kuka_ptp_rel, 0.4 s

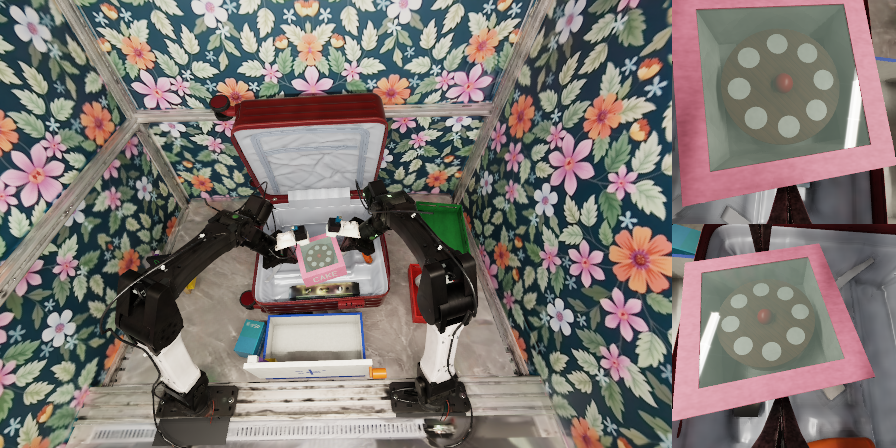R joints 17 108 99 -67 -37 -72, 359 -93 187, 0 64 -77, 100 5 4, 0. L joints -25 102 88 -56 34 52, 329 56 173, 3 -61 -79, -99 -11 5, 0. Camera -135 -72 897, 64 0 -77, -2 -100 -2

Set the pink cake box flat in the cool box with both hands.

R: PTP_REL {A1 -0.08, A2 0.61, A3 4.45, A4 -4.09, A5 0.34, A6 -0.32}
L: PTP_REL {A1 0.19, A2 0.12, A3 3.44, A4 -3.58, A5 -0.10, A6 0.01}
